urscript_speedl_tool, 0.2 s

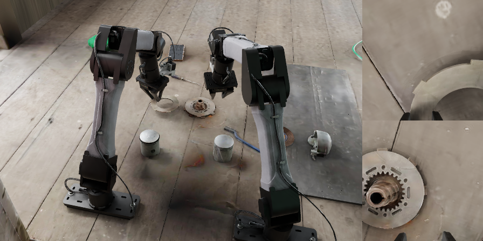R 129 718 962, -3 96 29, 99 -1 13, 34. L -88 756 1000, 9 99 11, 80 -1 -61, 21. Camera 787, 0 66 76, 100 0 0

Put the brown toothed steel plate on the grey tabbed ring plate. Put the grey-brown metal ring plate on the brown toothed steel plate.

speedl(in_tool([-0.107, 0.071, -0.085, -0.03, 0.07, 0.06]), a=5) # right
rq_move(163) # right
speedl(in_tool([0.090, 0.096, -0.054, 0.04, 0.03, -0.22]), a=5) # left
rq_move(227) # left
